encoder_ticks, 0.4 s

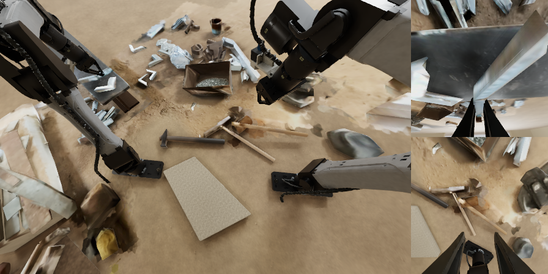R joints 43 79 82 -78 7 5, 217 -142 224, 27 8 -96, 58 -81 10, 49. L joints 36 121 117 -83 13 -105, 363 525 160, 18 -15 -97, 64 77 0, 15. Camera -88 -4 575, 40 9 -91, 11 -99 -6
2532,2952,2977,1164,2129,2103,49,2458,3430,3385,1109,2197,855,15

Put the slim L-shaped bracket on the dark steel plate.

2654,3051,2993,1212,2138,2116,49,2458,3432,3385,1117,2202,861,33
